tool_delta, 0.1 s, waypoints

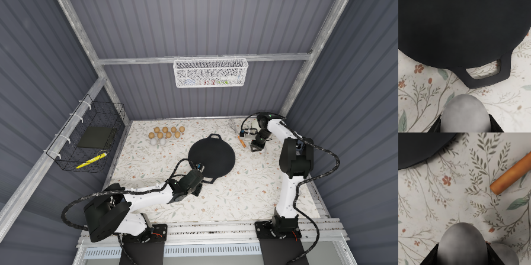R 310 813 556, -16 99 4, 42 3 91, 41. L -27 825 351, 30 79 54, 87 0 -49, 42. Camera 890, -1 77 64, 100 2 0

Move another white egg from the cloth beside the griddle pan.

R523426498497503539497 L523448514503499497496
